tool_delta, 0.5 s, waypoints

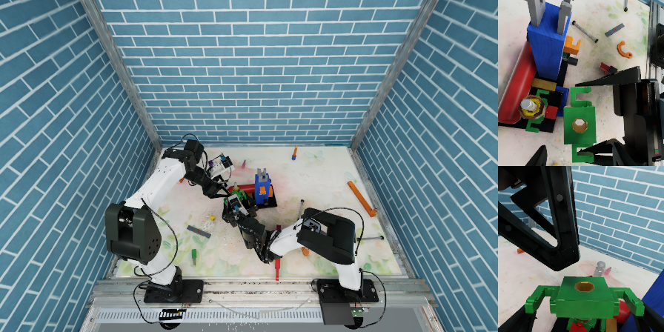R -57 703 414, -37 4 93, 90 -22 37, 85. L -92 649 427, 70 72 1, 30 -28 -91, 55. Camera 861, 0 77 64, 100 1 0

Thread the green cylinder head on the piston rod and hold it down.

R502501500500500500459 L500500510500500500501
